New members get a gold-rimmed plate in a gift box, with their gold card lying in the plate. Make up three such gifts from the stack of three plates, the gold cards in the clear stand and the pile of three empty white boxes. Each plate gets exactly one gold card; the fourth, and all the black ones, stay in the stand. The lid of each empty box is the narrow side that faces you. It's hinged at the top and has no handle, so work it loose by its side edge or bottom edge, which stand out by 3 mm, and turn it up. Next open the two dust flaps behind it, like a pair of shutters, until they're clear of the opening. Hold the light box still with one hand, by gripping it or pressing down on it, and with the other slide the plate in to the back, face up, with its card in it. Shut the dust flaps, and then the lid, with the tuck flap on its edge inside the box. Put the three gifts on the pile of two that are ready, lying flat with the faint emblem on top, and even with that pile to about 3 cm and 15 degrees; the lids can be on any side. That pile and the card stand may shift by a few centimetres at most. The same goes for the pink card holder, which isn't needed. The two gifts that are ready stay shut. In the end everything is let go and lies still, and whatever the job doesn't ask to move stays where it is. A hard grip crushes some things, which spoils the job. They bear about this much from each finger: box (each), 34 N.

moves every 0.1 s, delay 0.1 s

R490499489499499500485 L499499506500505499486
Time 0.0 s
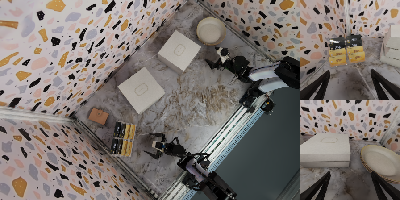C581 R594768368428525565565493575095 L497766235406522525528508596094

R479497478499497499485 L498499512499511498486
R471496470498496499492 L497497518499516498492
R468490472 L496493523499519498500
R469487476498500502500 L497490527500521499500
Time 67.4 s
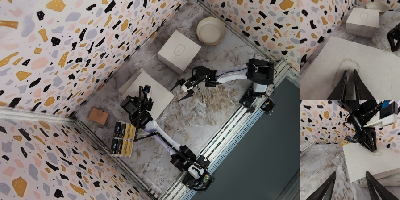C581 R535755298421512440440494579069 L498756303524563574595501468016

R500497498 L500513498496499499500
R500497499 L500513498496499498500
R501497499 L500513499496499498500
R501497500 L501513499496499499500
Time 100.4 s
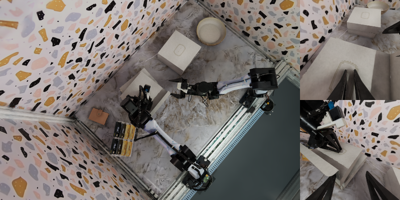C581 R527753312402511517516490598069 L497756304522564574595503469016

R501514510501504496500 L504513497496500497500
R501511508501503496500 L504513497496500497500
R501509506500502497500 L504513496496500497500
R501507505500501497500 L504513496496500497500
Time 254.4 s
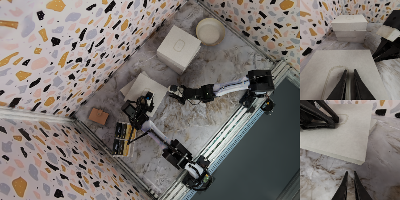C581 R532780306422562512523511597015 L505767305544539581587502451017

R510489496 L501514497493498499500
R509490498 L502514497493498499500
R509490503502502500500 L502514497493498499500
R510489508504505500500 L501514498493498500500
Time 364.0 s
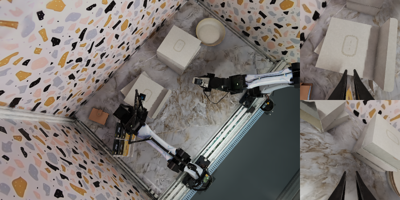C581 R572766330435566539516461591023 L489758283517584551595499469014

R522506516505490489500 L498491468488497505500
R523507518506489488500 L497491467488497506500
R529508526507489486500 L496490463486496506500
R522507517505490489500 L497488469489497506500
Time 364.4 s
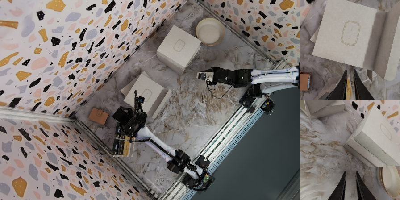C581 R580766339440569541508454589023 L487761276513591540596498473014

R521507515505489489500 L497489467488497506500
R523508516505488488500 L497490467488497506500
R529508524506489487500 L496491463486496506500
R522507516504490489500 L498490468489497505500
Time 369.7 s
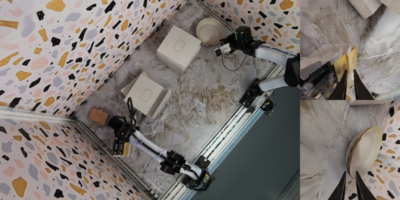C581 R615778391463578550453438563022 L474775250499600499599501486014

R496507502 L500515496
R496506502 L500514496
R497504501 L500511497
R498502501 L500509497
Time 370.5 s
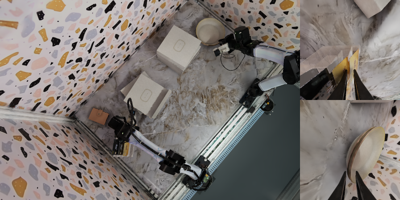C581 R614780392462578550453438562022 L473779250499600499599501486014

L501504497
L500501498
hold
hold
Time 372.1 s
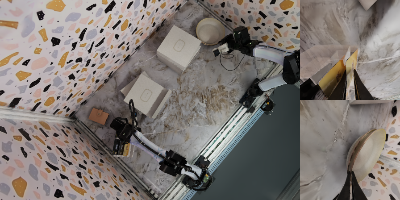C581 R613778392464580548452440565004 L476782248500600497599500487014

R503481499487501490496 L505486502
R503480498486501489496 L505487502
R504480496486500488496 L504491502
R505481494485500487496 L503497502
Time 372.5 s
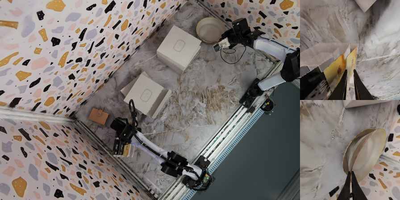C581 R613771393472589537448454572004 L476778247498600498599501488014

R506481493484500487496 L502501502
R508486489487500488496 L501502503
R511491484489500490496 L501502503
R515497477493499493496 L501502503
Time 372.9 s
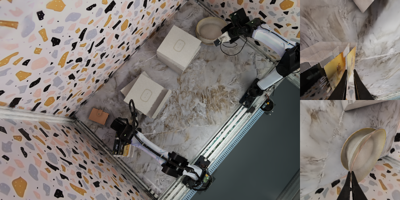C581 R614767393482595526445468578004 L477778247499600498599501488014

R515498477496498496496 L500502503
R514497477 L500502502
R518497473500498499496 L500502501
R518499473503498502496 L499502500
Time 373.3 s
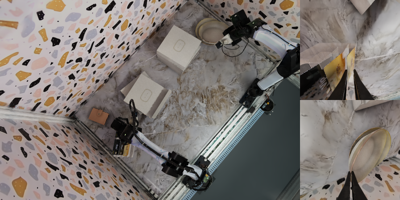C581 R617767388484596523445472578004 L477778248499600498599501488014

R518500475506498504496 L499502500
R517503477509498506496 L499502500
R516505478511498508496
R513507482511498509496
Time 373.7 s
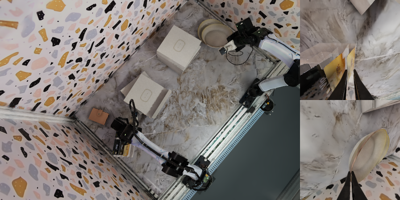C581 R622768381478592532446462575004 L477778248499600498599501488014

R511508485511498509496
R506506491507498506496
R505507493507499506496
R504508494506499506496
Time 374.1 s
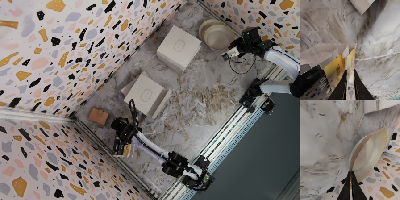C581 R624770377472587541449451570004 L477778248499600498599501488014

R505509493507499506496
R505508493506499506496
R505508493505499505496
R505509492505499505496
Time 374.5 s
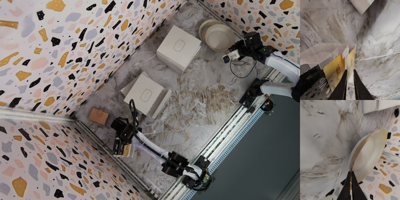C581 R625772376467582548452442566004 L477778248499600498599501488014

R504508493504499505496
R503506494502499503496
R502505496
R501504496
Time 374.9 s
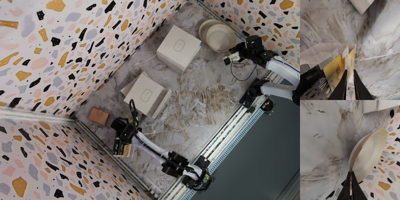C581 R626773375465579551454438563004 L477778248499600498599501488014

R501504496
R501504496
R501504496
R501503496
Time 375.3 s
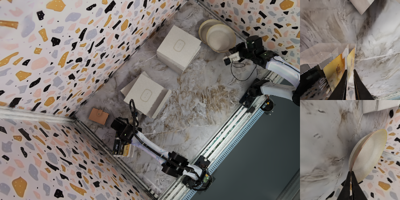C581 R626773375464578551454437563004 L477778248499600498599501488014

R500503496
R500503497
R500503497
R500503497
R500503497
R500503497
R500503497
R500503497
R500503497
R500503497
R502497495 L500501500500500500486
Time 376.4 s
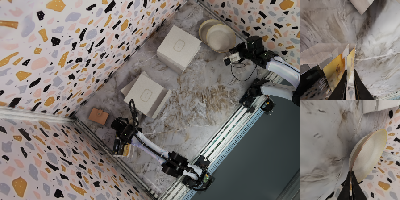C581 R626773375464578551454437563004 L477778248499600498599500488014

R503492494 L500500500500500500486
R505493491
R507494490
R506499494 L500494501
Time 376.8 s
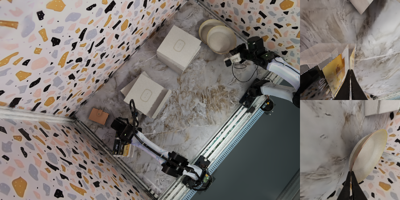C581 R628772372464579549452439563004 L477779248499600498599500487001

R505504497 L500488501
R503504501 L500480502
R502502502 L500474502
R503501502 L501468503501500502500
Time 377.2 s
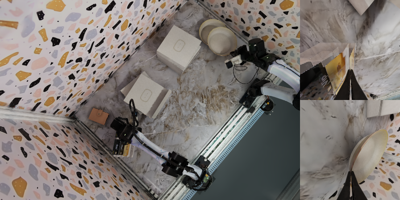C581 R628773370463579549453438563004 L476775248499600499599501487001

R503500503 L503467502501500502500
R503500503 L504468502501500503500
R503500503 L504474502
R503500503 L504474502502500503500
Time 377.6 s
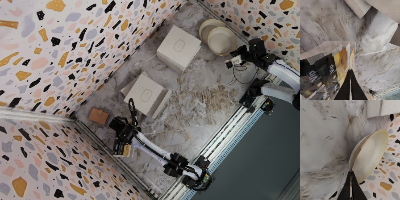C581 R628774370462579549453438563004 L477770248499600499599501487001

R503500502 L503471502502500504500
R503500502 L501468503503499505500
R503500502 L501468504503499506500
R502500502 L502469503503500506500
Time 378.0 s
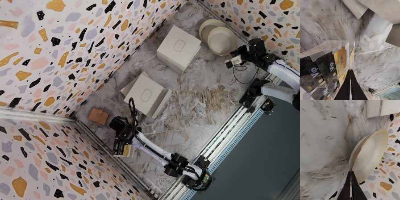C581 R628774370462579549453438563004 L477768248499600499599501488001

R502500502 L502468503503500506500
R502500502 L501466503504500506500
R502500502 L501465503504500507500
R502500502 L501468503504500506500
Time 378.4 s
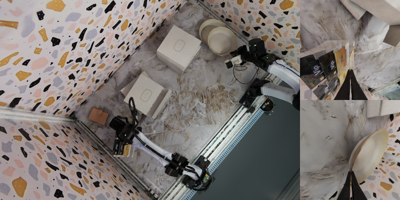C581 R628774370462578549453438563004 L477766249498600499599502487001

R501499502 L502471502503500506500
L501473503503500506500
L501474503503500505500
L501474502503500505500
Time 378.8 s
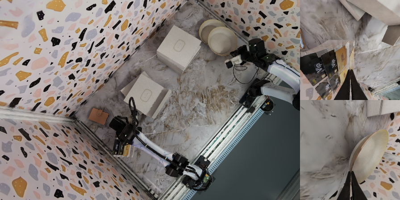C581 R629774371463579550453438563004 L477766249498600499599502487001

L501474502503500506500
L501478502503500505500
L501485501502500503500
L500495500
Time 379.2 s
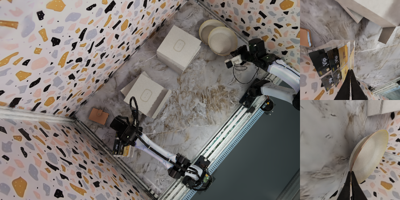C581 R629774371463579550453438563004 L478758249493600502599507487001

L499502500
L499505500
L499504500
L498504500
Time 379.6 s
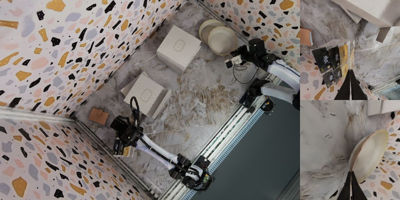C581 R629774371464579550453438563004 L478758249493600502599507487001

L498504500
L499504500
L499505500
L499505500
L499505500
R500499500501500501520 L499505500
R500499500501500501521 L499504500
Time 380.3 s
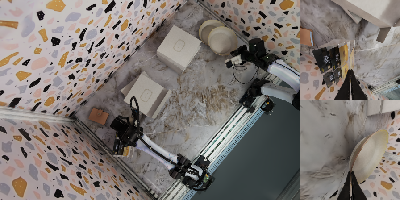C581 R629774371464579550454439564007 L478758249494600502599507487001

R499499500501499501516 L500502500
R498498500
R497498500
R497498500
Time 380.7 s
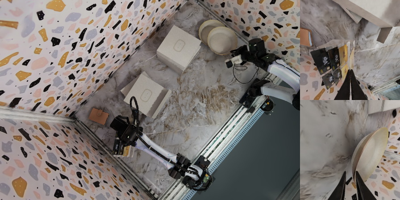C581 R630774371465579550454439565023 L478759249494600502599506487001

R497498500
R497498500
R497501502
R497504504502499502500
R498504504
R499506505501500503500
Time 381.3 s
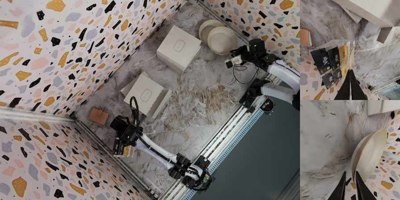C581 R629775371463578550454438563023 L478759249494600502599506487001

R498506507501500504500
R498506506501500503500
R497503504
R497501503
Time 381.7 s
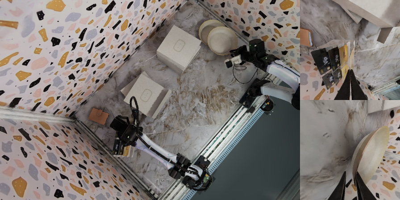C581 R629776372461577551456436563023 L478759249494600502599506487001

R498501502
R499502501
R499502501
hold
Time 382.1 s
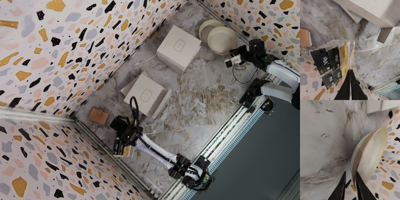C581 R629776373461576551456435562023 L478759249494600502599506487001

hold
hold
hold
hold
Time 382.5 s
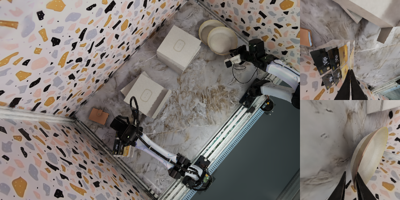C581 R629776373460576551456435562023 L478759249494600502599506487001

R499498502499500500477
R497495505500500500477
R497495504500500500491
R498492505
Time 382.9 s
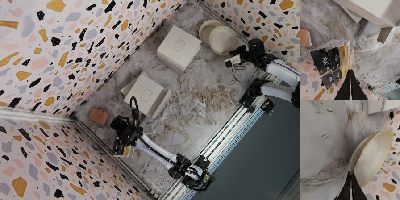C581 R628777373460577551456436563004 L478759249494600502599506487001

R498493504
R498493504
R498482504500500500496
R498472504499500499496
R498463505499500498496
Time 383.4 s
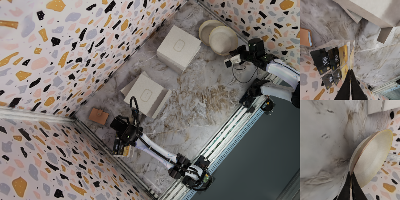C581 R629776372462579548455439565004 L478759249494600502599506487001

R497456507502500498496
R500456497503500498496
R503459486503500498496
R506470470503499499496
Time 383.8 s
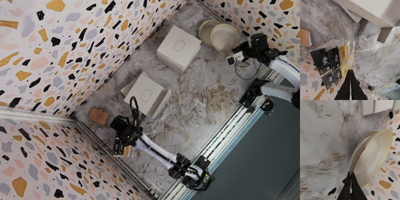C581 R629767371464581546452442566004 L478759249494600502599506487001

R508478463503499500496
R508485465503499501496
R504494462502499500496
R500501460500499499496
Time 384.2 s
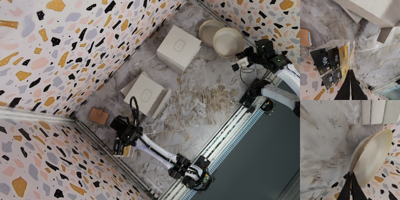C581 R631761359462580547450440562004 L478759249494600502599506487001

R497501462501499500496
R494499465501500501496
R491497468502501501496
R489496472502502501496
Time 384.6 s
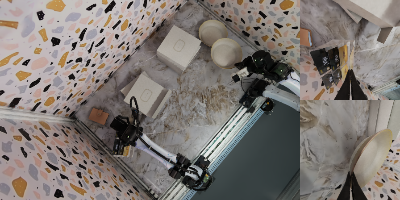C581 R627763344458581541443441557004 L478759249494600502599506487001

R488497474503504502496
R486495476503506503496
R485494480504506504496
R484493483504507504496 L513495493501499500500
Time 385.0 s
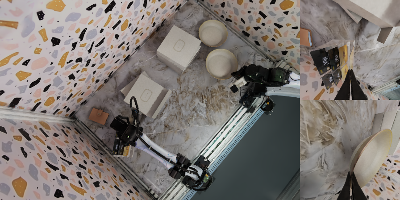C581 R621765330457583534435445553004 L478759249494600502599506487001

R482490486505508505496 L526492487501498499500
R478487484505507507496 L536486483502497499500
R480483491505507509496 L526481489503497502500
R477481490504506511496 L526482492504496501500
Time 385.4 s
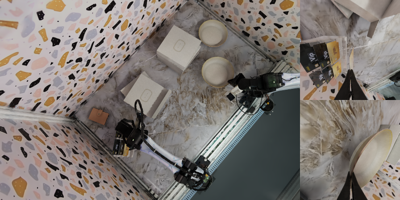C581 R618768321461586533431449551004 L488757243497600501599504490001

R475481487504505511496 L529487494504495499500
R470480481504502511496 L538491492504494497500
R472480485504503511496 L531491495504495498500
R470481483504503512496 L532489503505492496500
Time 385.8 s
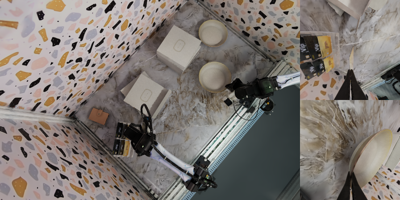C581 R613769314461586532429449549004 L498753239498600503600502495001

R468481479504502512496 L534489509507488494500
R466482476504500511496 L537492510506487491500
R464482473503500511496 L538492513507485490500
R464482472503499512496 L536491515507483490500
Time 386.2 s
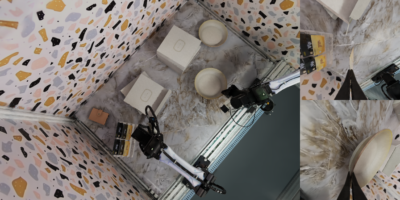C581 R607769305460586531427449546004 L507749241501600509600498507001

R465483473503499512496 L533493516507484490500
R465483472502499511496 L531494518507483489500
R464483471502499511496 L530495520507482488500
R465483472502499511496 L527495519507483489500
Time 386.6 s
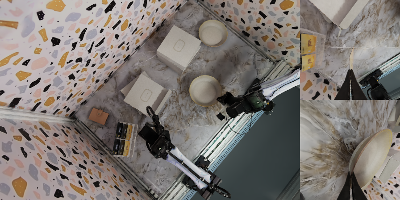C581 R599770295458586528425449543004 L516747246507598517597490522001

R464483471502498511496 L527495521507483489500
R463484470503498510496 L526494523508483489500
R464484472503498510496 L523494523508484490500
R462484471503498510496 L522494525508483490500
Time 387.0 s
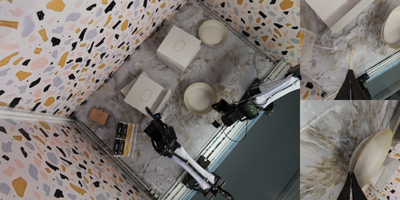C581 R591771284456586525423449539004 L524746251513596524591479536001

R461483472502498510496 L522494526508482490500
R462483474503499509496 L521494525508483491500
R460483473503498509496 L521493526509483490500
R459483474503498509496 L521492527509482490500
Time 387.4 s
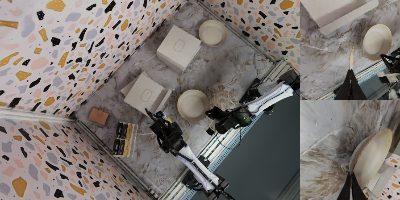C581 R582771275454586523423448538004 L531745257516594531581469549001

R461484477503498508496 L519493526509484491500
R460484477503498508496 L520493527509483491500
R459484476503498508496 L519492528510482490500
R461484478503499507496 L518492527510483491500
